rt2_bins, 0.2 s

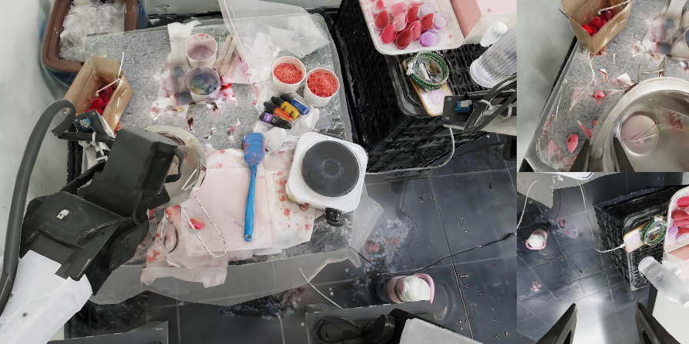R 280 -370 255, 28 -15 -95, 94 -17 30, 53. L 283 156 136, 52 20 -83, 36 -93 0, 19. Camera 118 1 682, 28 -8 -96, -10 -99 5

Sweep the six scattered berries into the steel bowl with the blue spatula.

0 126 140 123 125 128 141 116 129 148 127 129 128 123 253
